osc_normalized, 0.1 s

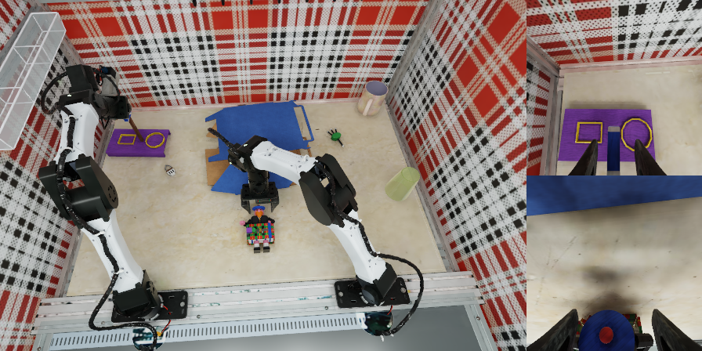R 267 -10 33, -31 -3 -95, 2 -100 3, 69. L 575 417 199, 68 -4 -73, -7 -100 -1, 35. Camera -111 3 874, 51 -3 -86, -6 -100 0

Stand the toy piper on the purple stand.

[0.000, 0.000, 0.000, 0.000, 0.000, 0.000, -0.48, 0.000, -0.006, -0.005, 0.000, 0.000, 0.000, 0.24]
